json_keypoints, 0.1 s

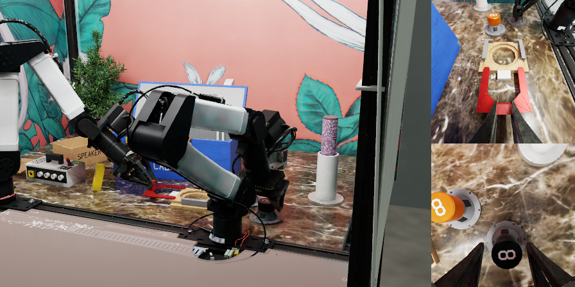R 153 -349 39, 40 -11 -91, -26 -97 0, 68. L 189 -24 38, 4 -78 -62, -100 -6 0, 22. Camera -973 -642 518, 90 34 -27, 35 -94 0
{"right": {"points": [104.5, -335.9, 147.9, 164.3, -306.6, 38.9, 141.9, -391.3, 39.1]}, "left": {"points": [184.3, 69.7, 112.8, 168.3, -25.3, 38.2, 210.4, -22.9, 38.0]}}

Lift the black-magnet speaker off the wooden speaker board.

{"right": {"points": [101.4, -335.3, 161.3, 160.8, -306.1, 52.0, 138.0, -391.0, 52.2]}, "left": {"points": [184.3, 69.7, 112.7, 179.4, -24.7, 38.1, 199.3, -23.5, 38.0]}}
